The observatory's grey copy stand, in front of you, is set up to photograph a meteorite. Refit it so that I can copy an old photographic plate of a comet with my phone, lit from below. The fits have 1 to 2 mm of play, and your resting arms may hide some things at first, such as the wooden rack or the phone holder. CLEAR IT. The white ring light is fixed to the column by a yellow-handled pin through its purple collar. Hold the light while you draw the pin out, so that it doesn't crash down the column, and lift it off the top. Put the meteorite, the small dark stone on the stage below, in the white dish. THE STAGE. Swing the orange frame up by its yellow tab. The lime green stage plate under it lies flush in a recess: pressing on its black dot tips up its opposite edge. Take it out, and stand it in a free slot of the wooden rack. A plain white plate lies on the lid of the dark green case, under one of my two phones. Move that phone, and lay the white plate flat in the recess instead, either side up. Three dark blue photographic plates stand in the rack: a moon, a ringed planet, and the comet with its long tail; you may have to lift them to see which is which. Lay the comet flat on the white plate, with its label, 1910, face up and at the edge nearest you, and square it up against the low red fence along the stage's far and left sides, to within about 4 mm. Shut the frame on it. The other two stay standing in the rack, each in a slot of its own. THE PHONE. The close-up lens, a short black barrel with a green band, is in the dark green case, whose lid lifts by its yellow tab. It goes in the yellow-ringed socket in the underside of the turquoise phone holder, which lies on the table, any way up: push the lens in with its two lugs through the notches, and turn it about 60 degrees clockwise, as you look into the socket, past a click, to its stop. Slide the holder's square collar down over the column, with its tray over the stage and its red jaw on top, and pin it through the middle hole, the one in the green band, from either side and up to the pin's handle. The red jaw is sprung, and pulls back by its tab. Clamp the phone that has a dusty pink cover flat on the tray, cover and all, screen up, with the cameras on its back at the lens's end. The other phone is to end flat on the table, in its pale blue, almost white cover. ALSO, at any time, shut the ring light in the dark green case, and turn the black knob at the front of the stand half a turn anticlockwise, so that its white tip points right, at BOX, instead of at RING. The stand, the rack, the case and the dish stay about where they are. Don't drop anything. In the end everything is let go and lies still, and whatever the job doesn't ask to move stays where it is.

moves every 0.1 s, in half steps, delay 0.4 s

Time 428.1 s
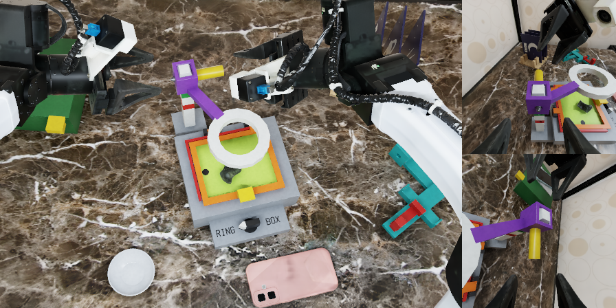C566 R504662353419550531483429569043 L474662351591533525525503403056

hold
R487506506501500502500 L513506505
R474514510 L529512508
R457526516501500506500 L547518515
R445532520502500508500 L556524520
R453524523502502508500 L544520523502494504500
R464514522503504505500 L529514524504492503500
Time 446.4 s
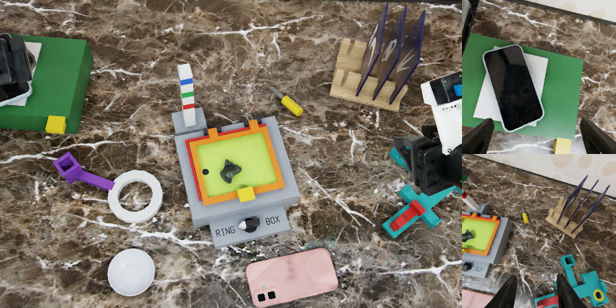C566 R566657324471566569592499539043 L407678365501584554598488516093

L480502490487480511500
L486498489494486510500
L488496497497490508500
L487494502500492509500
L487492502500494509500
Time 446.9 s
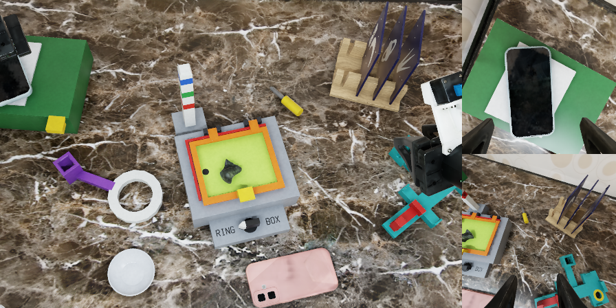C566 R566657324471566569592499539043 L402682369488593536591496540093

L489494505501496506500
L494496505
L495500503
hold
hold
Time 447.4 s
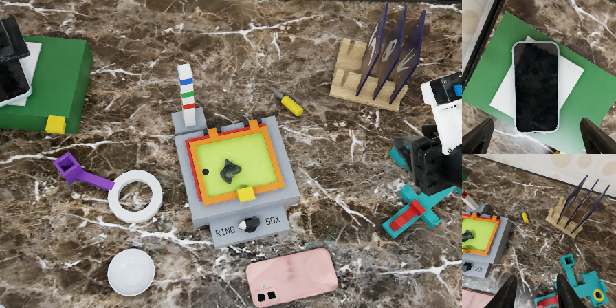C566 R566657324471566569592499539043 L401682368485593533590499544093

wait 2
L498516505
L497532512498500501500
L493552519
L492566524
L489564523
L488560521
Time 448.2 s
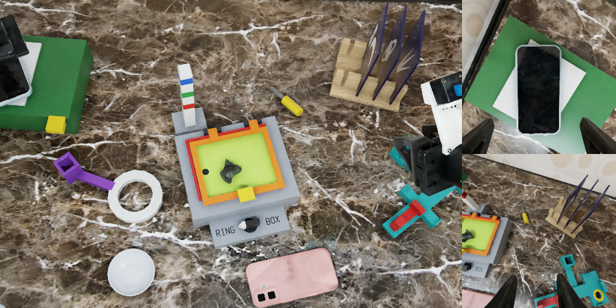C566 R566657324471566569592499539043 L400682369483593533589501545093

L489546519
L492538515
L491524509
L493516503
L494512501
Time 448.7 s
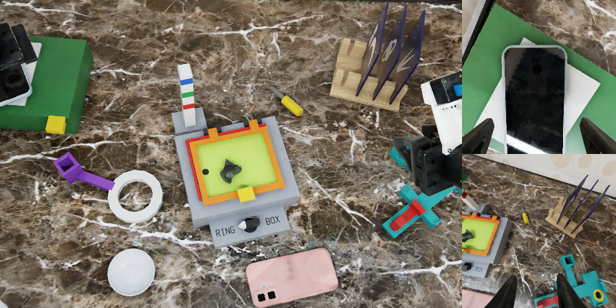C566 R566657324471566569592499539043 L399693372483594531589501545093

L495512498
L494512496
L494512496
L494512496497500499460
L495508498497500499460
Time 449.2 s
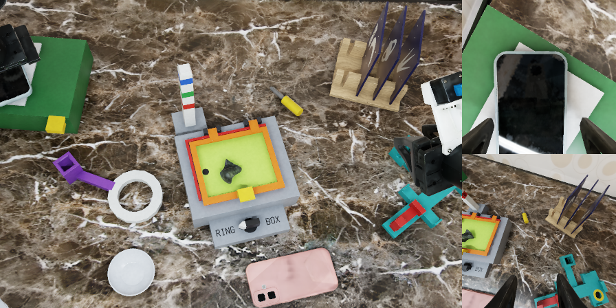C566 R566657324471566569592499539043 L399695374483593533589501545093

L497504499497500499460
L500506500499500498460
L500504500499500498460
L502506499499500498460
L502504499
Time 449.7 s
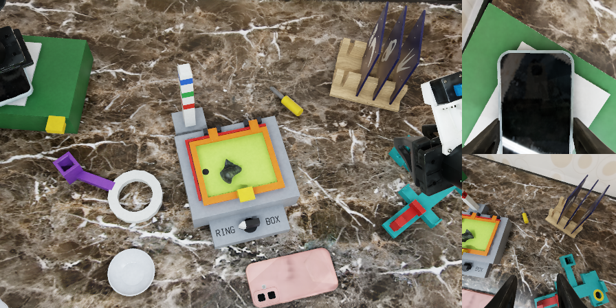C566 R566657324471566569592499539043 L398696374482593532589501545074

L502504499
L502504499
L502504499
L500504500
L500504500
L499504498
L499504498
L499486498
L499468498
L515436499498506501490
L529404500500512500490
L558372501503522501490
L580352504507530501490
L617366499507542501490
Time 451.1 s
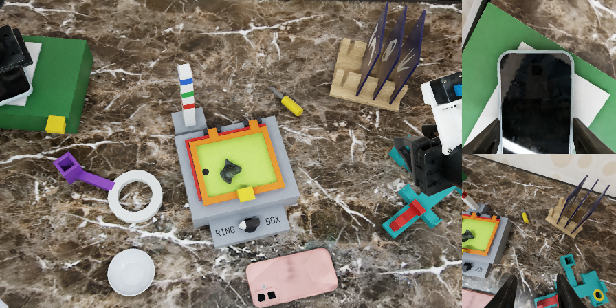C566 R566657324471566569592499539043 L398696374483594531589501545074

L639392489504550500490
L648436475500556500490
L648452471503558501490
L641470470509556500490
L636482468515554499490
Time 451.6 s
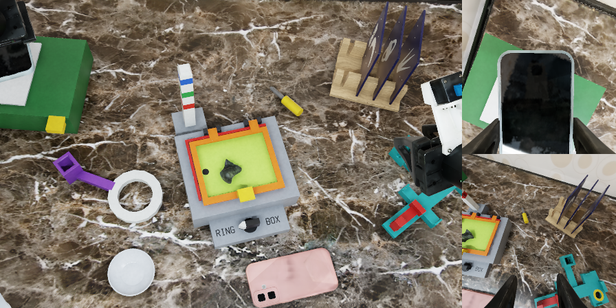C566 R566657324471566569592499539043 L408679376488593533595501532074

L625490473522552496490
L616492486529548495490
L601504498532542493490
L591518505534538492490
L580526510534532492490
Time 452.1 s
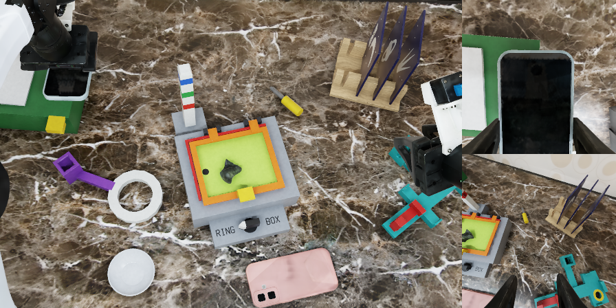C566 R566657324471566569592499539043 L435687368499597524600501498074

L572528516533528491490
L557506530533520491490
L545494538533514491490
L533486542529508491490
L527494529522506494490
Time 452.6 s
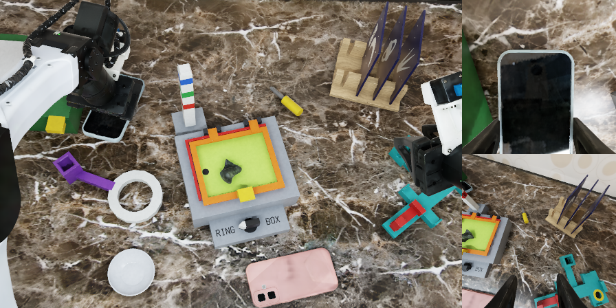C566 R566657324471566569592499539043 L450707360506597523597500474074

L524496522515506495490
L522500514512504497490
L521498507510504497490
L521498507510504497490
L521498507507504497490
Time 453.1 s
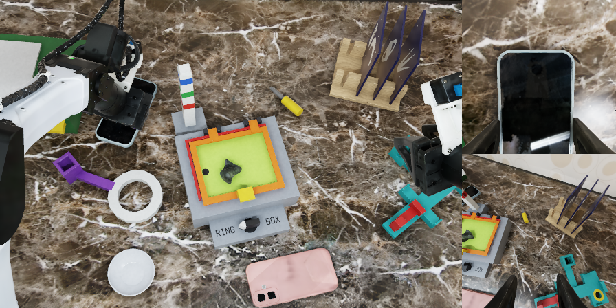C566 R566657324471566569592499539043 L454713363510594532595500469074

L520496508507504497490
L521496507507504497490
L521496507507504497490
L520496506507504497520
L518498505506504495520
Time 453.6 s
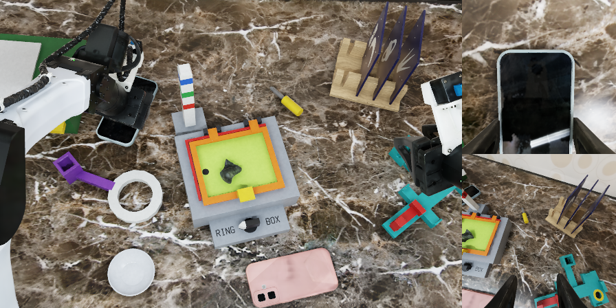C566 R566657324471566569592499539043 L454713363510594533595501469074

L517498503505504496519
L513492500
L507492497
L501492497
L496492497
L496492497
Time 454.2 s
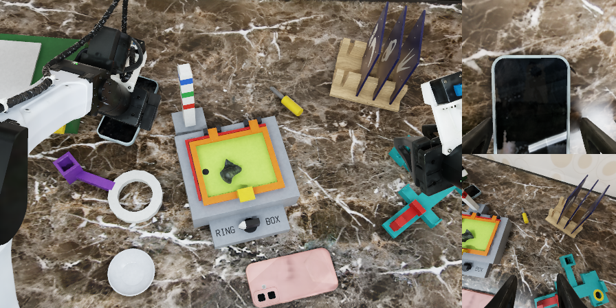C566 R566657324471566569592499539043 L456714364512592536595500468093

L496492497
L496492497
L497492499
L497492499
L496492497
L497492499
L498492501
L498492501
L499494503
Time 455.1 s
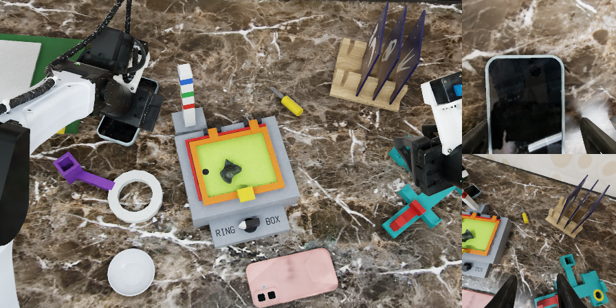C566 R566657324471566569592499539043 L457714364512593536594500467093

L500492504
L503492505
L503492505
L501494506
L501494506
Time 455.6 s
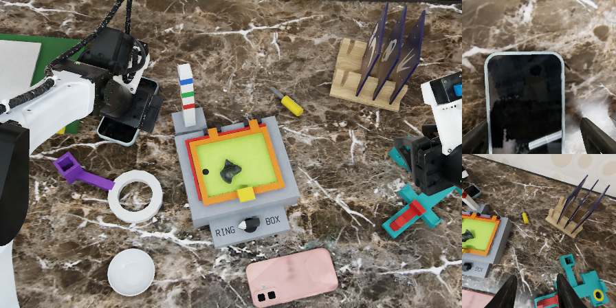C566 R566657324471566569592499539043 L457714363512593534594500467093

L501492506
L501494506
L501494506
L501496506
L503498505
L503498505
L503498505
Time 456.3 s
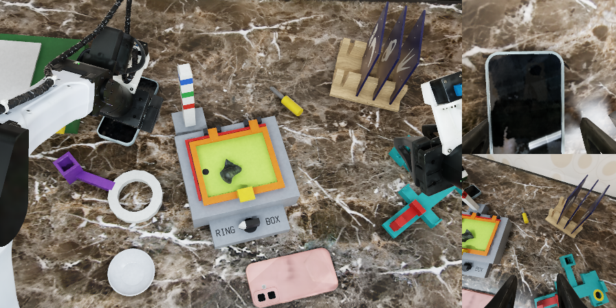C566 R566657324471566569592499539043 L457713363512593535594500467093

L500498504
hold
hold
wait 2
L498488496
L497478493
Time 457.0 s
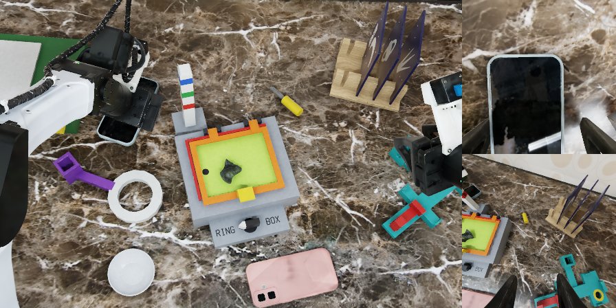C566 R566657324471566569592499539043 L457713364512593536594500467093

L495462489
L494452483
L495442467496502502500
L495438449495504503500
L499430420493510503500
L505428395491514504500
L521438372487520506466
L531448367485524505466
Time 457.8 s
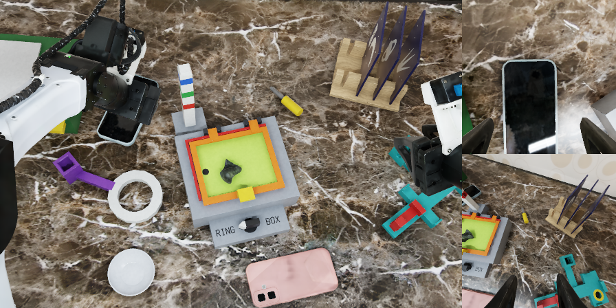C566 R566657324471566569592499539043 L457703363513591539594500467093

L548460368484526508481
L556470371482528509500
L570480378482530509500
L578488385483530510500
L587498405485528510500
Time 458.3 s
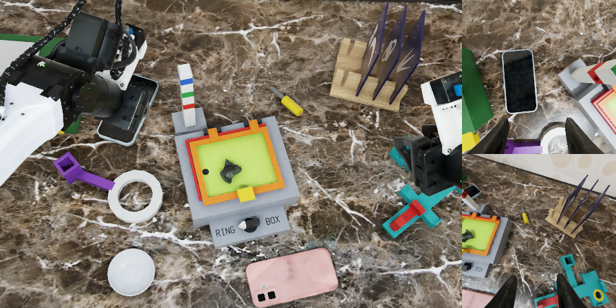C566 R566657324471566569592499539043 L461682347518589542591501459060

L597502424488526508500
L592516456493522508500
L587538478491518509500
L570564497490512511500
L560570509490508511500
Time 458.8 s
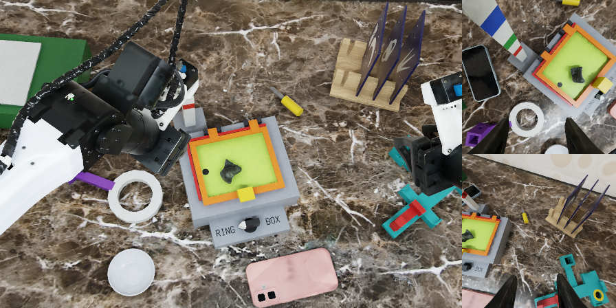C566 R566657324471566569592499539043 L481673327526591533579500439060

L549560514495506509500
L544548517498506505500
L528536511498504505500
L515530508498502505500
L506528504496502506500
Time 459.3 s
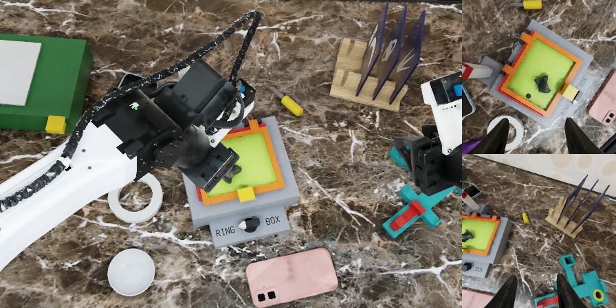C566 R566657324471566569592499539043 L497676323529592527571499429060

L504528503496502506500
L503530501497502508500
L503530501497502508500
L502526499496502506500
L500518500
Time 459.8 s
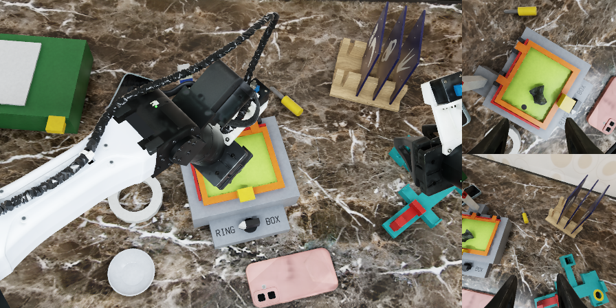C566 R566657324471566569592499539043 L501678324530591528570499428060

L500506500
hold
hold
L499522498500488500494
L499540498500474500494
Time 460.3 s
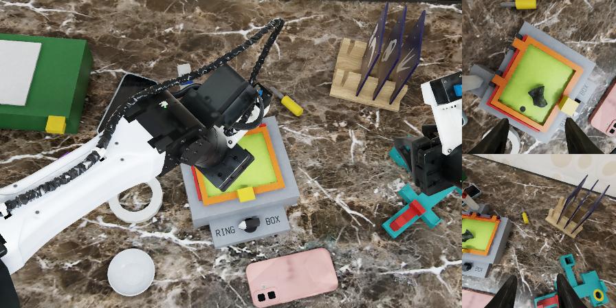C566 R566657324471566569592499539043 L502681325527593526570500428060

L501570497498460501492
L498588496496450502495
L502588508498458501500
L502578517499468498500
L501556521501480497500
L502542519501488497500
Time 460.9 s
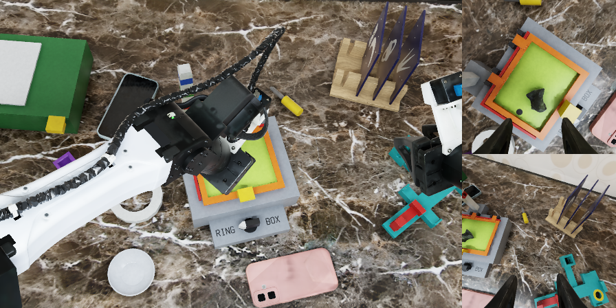C566 R566657324471566569592499539043 L503686324524593529576500435052

L499526512501492497500
L494518505500494500500
L488514499498494501500
L488514497499494503500
L485514496497494504500
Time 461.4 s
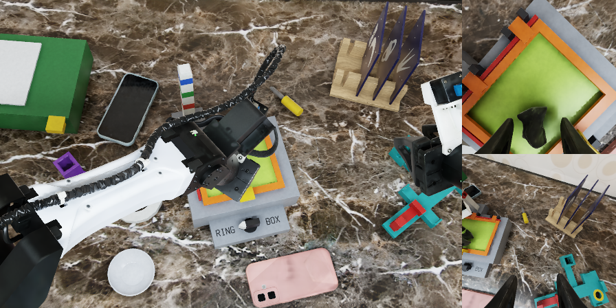C566 R566657324471566569592499539043 L505698326520593532584500445051

L485514496497494504500
L487512495497496504494
L489510496496498502494
L491508495496498502488
L493506495496500502488
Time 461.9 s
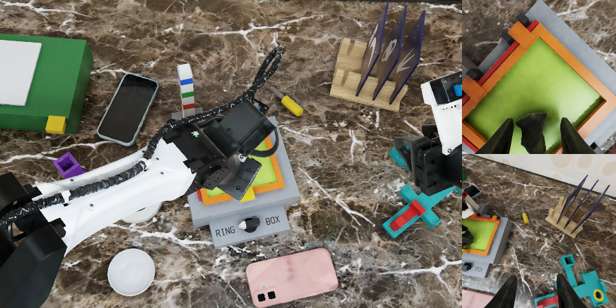C566 R566657324471566569592499539043 L505699327521592533584500446051

L496502495498500501488
L499498498498500501488
L500498500500500500488
L500496500500500500488
L500496500500500500488
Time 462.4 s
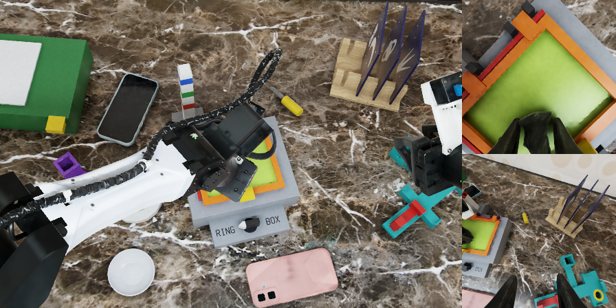C566 R566657324471566569592499539043 L504701326519593532585501448034

L502498499500500500494
L500498500500500500494
L500498500500500500494
L500496500500500500504
L500498500
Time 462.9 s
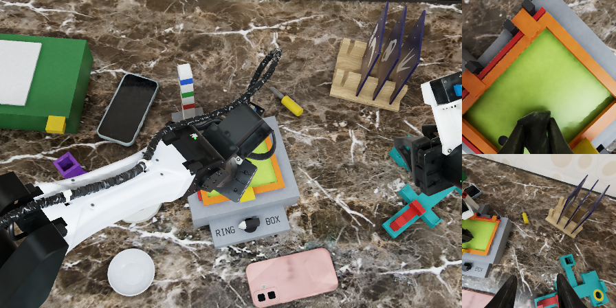C566 R566657324471566569592499539043 L504701326519593532585501448024

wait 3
R476514492503502501500 L500478500
R452528483504504503500 L500458500
R421546474507506505500 L486434485
R410548475512512507500 L475414472
R407550478515520508500 L445420440504502494500
R411546485518526509500 L422434416505504493500
R413542491520532510500 L403472396503504496500
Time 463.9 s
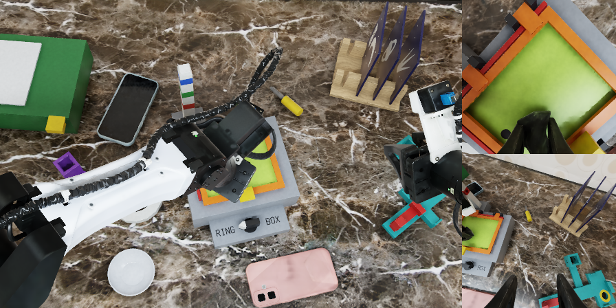C566 R561661321470566569591499541043 L502700325517594530585502448024

R415540494521536512500 L403494396
R418538495522536514500 L414512399503506496500
R420534496523538516500 L418518404505506496500
R428528499524536517500 L429524417504504494500
R433520499525534519500 L438528428505504493500
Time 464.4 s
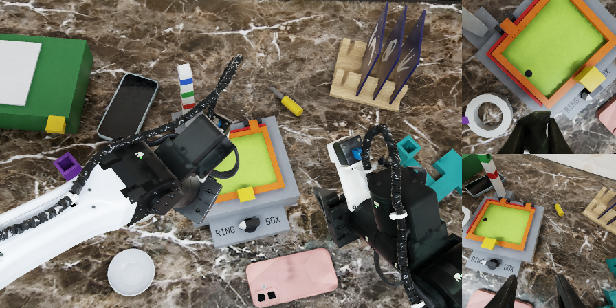C566 R537676311467564570590498544043 L487689311517594530585501448024

R441512502523530520500 L453532443505502493500
R447510501520526519500 L460536450505502496500
R458504500517522516500 L473530467506502495500
R463498502514518515500 L482526476506502495500
R474486506513514514500 L494514492508500494500
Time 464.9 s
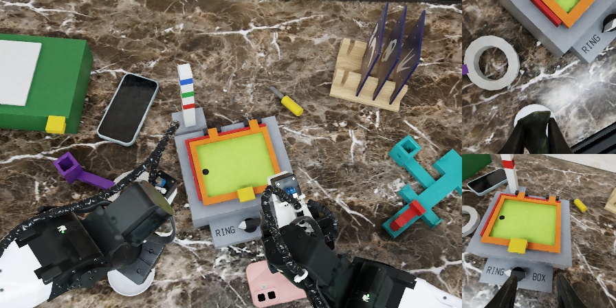C566 R519688305474559577593495535043 L469694292518594529584501445024

R482480509511512513500 L505504502508500494500
R489478510510510511500 L511496510510500493500
R490480507508508507500 L512496512510500493500
R492484506507506505500 L511496510508500494500
R491486504506504504500 L511496508508500494500
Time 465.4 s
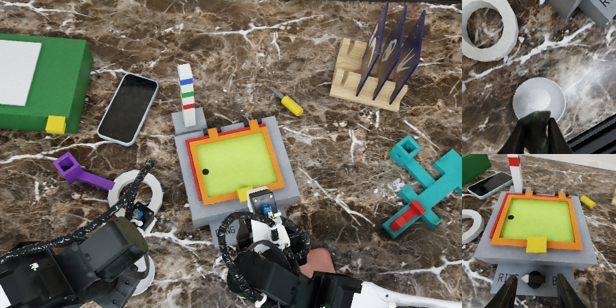C566 R513693304478554581596497529043 L461701283517595527583501444024

R495490503504504503500 L508496507506500495500
R496494502 L505498506505500496500
L504498505
hold
R502504499
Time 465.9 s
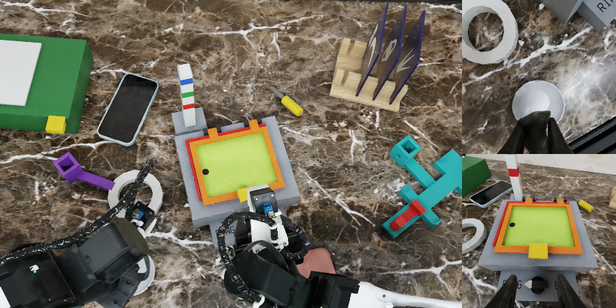C566 R512691305478550583597500526043 L462700284519594530583501445024

R502504499
R502504499
hold
hold
hold
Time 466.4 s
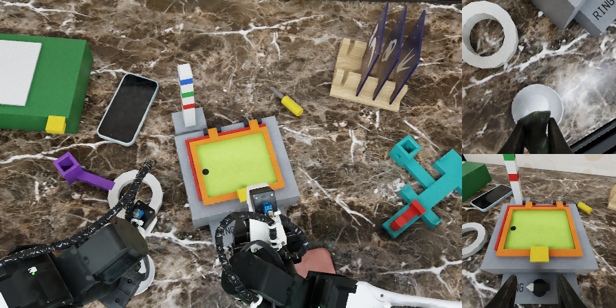C566 R511690305479549584597500524043 L463700285520593531583500445024

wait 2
L498520501
L496538502
L496556502
L500560504
L509546509
L514532511504502494500
L514514511504502494500
L513504509504502494500
L507500505
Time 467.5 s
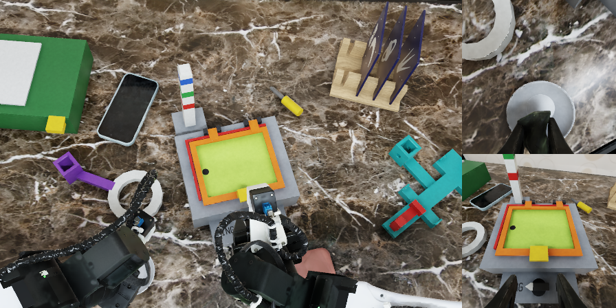C566 R511690305479550584597500524043 L461709284517594529583502445024

L504502503
L500504500499502498514
L500504500500502500510
L502502499500502500506
hold
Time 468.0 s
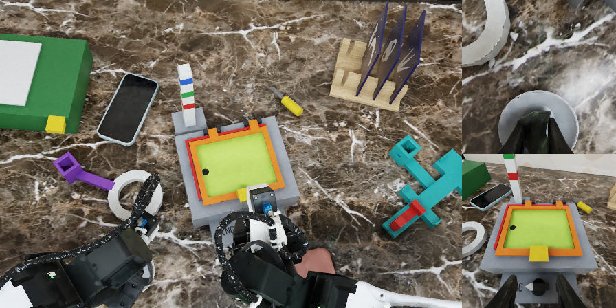C566 R511690305479550584597500524043 L463712285520593531583501445024

L501502497
L500502496
L500502496
hold
hold
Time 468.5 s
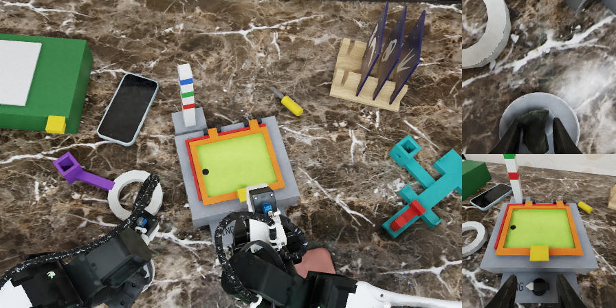C566 R511690305479550584597500525043 L463712285520593532583501444034

hold
R498508514 L497486499
R497516530 L497472499
R493522541 L498450501
R489520547 L504428505
R484514536504498505500 L507414532501508497500
R482508531505496506500 L500412555500516500500
R485498519505496506500 L495416582499524503495
R488492512505498506500 L499422589498536505495
R492490506503498505500 L505430584498542505495
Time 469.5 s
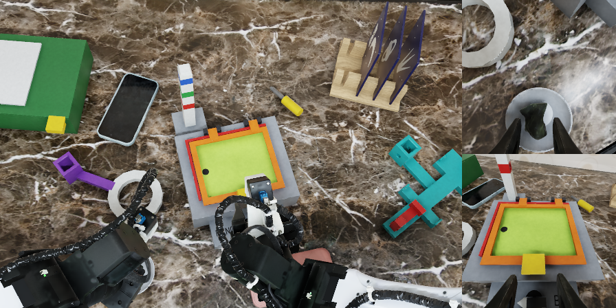C566 R511695311481552584597498523043 L463706286521593531583500444034

R495494504 L508434576499544503495
R495494504 L510440562500540500495
R497494504 L508446554500536500495
R497494504504500503495 L508456540498530501495
R499496503504500503495 L507462532498526501495
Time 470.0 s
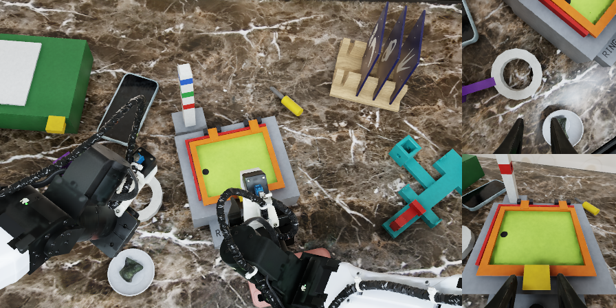C566 R510696313479551584597499525043 L462691304523593529577501437028

R499498503501500502495 L503474516497518499495
R503500501500502500495 L503482505499512498495
R504504498499502498495 L504488498499506498495
R504504498499500498495 L504488500498504496495
R504504498499500498495 L504486500500502496495
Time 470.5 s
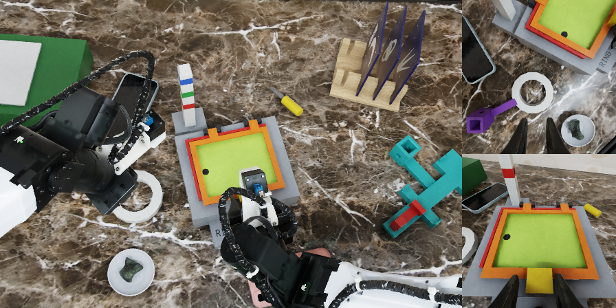C566 R509695314478549584597500525039 L463683316526593525566502425019

R504504498499500498495 L505486502500502496495
R504504498499500498495 L504488505501500497495
R502502499499500498495 L502490504501500497495
R502502499499500498495 L501494502502500499495
R499502498500500500495
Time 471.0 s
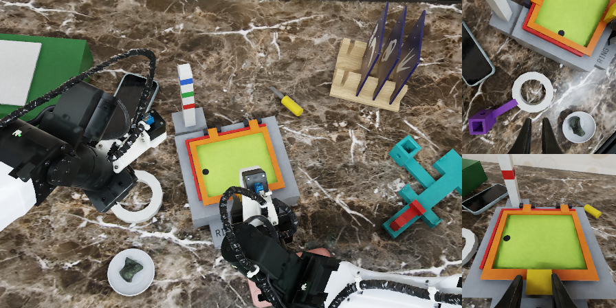C566 R509695314478549584597500525030 L463683315527593523563501422011

R499502498500500500495
R500502500500500500495
R503502501500500500509
R500482504495500498500
R497462508492500497500
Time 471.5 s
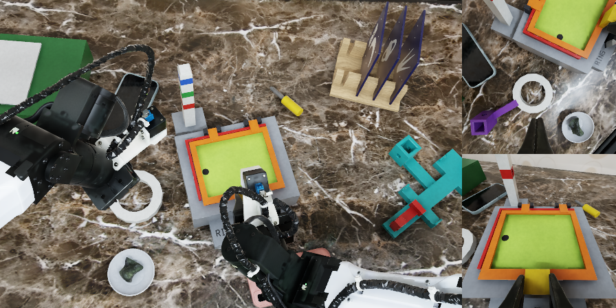C566 R509695314479549584597500525026 L464681316528593524563501422000

R494438516488500497500
R492416526486500498500
R490400538487500500500
R488394548487500500500
R484398559487500500500
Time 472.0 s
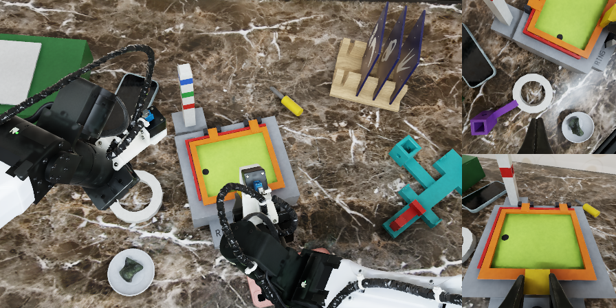C566 R509694314479552583597498525026 L464681316528593523563501422000

R483408561485500501500
R482428564483498497500
R483444561480496494500
R481454567480496494500
R479462572480496494500
